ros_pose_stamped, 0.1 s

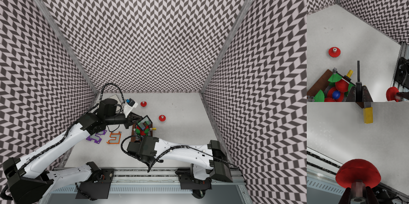R 91 -70 155, 17 -18 -97, 60 -76 25, 18. L 251 28 295, 32 -82 -48, -82 -49 29, 7. Camera -45 -55 799, 63 1 -77, 0 -100 -1
right_pose: {position: {x: 0.0910, y: -0.0698, z: 0.1551}, orientation: {x: 0.937, y: 0.327, z: 0.052, w: 0.114}}
right_gripper: {position: 0.0183}
left_pose: {position: {x: 0.2512, y: 0.0284, z: 0.2947}, orientation: {x: 0.784, y: -0.357, z: 0.365, w: 0.354}}
left_gripper: {position: 0.0073}

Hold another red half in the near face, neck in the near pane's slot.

right_pose: {position: {x: 0.1169, y: -0.0530, z: 0.1728}, orientation: {x: 0.946, y: 0.242, z: 0.191, w: 0.097}}
right_gripper: {position: 0.0050}
left_pose: {position: {x: 0.2431, y: 0.0285, z: 0.2980}, orientation: {x: 0.775, y: -0.407, z: 0.343, w: 0.340}}
left_gripper: {position: 0.0000}
